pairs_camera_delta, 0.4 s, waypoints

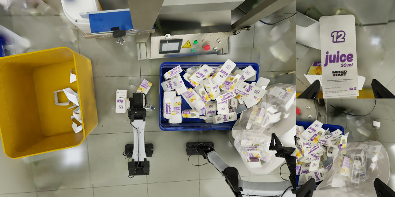R 639 180 713, 13 -81 56, 99 7 -13, 95. L -97 53 979, -26 -9 96, -2 100 9, 84. Camera 1063, 6 11 -99

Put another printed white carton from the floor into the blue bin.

R: position x=+0 y=+0 z=+0 rotation rx=+0.0 ry=+0.0 rz=+0.0 | L: position x=-12 y=-13 z=+22 rotation rx=+3.1 ry=+0.0 rz=+0.0 grip=+1
